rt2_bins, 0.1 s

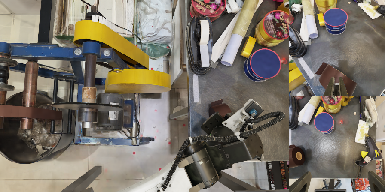R 278 -393 254, 48 -2 -88, 0 -100 2, 94. L 277 -184 133, 54 -50 -68, -68 -74 1, 7. Camera 240 62 831, 14 -1 -99, -1 -100 1

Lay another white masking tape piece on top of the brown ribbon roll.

0 128 128 128 128 128 128 0 128 126 122 129 128 128 243
